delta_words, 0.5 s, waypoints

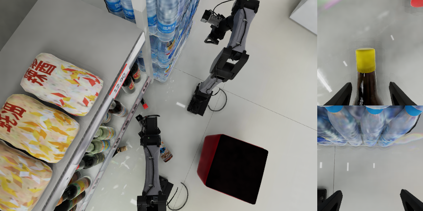R 274 736 538, -40 89 23, 41 -5 91, 92. L -60 909 27, -16 96 22, 81 0 58, 60. Camera 957, 0 98 19, 100 0 0

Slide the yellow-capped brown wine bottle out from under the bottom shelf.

R right 0 L left 6 down 23 near 7 tipnear 1 ccw 1 close 60
